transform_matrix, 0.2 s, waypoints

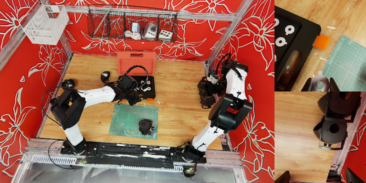R 312 -442 168, 2 -2 -100, 16 -99 2, 78. L 304 -12 95, 28 -55 -78, -88 -48 2, 25. Camera -153 -9 897, 54 1 -84, 6 -100 2
right matrix: 0.987 0.159 0.016 0.312 0.159 -0.987 -0.019 -0.442 0.013 0.021 -1.000 0.168; gripper: 0.078
left matrix: 0.392 -0.876 0.282 0.304 -0.680 -0.482 -0.553 -0.012 0.620 0.025 -0.784 0.095; gripper: 0.025

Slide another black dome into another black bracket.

right matrix: 0.999 0.042 -0.016 0.326 0.041 -0.999 -0.026 -0.475 -0.017 0.025 -1.000 0.164
left matrix: 0.067 -0.996 0.053 0.229 -0.748 -0.085 -0.658 -0.026 0.660 0.005 -0.751 0.128; gripper: 0.022
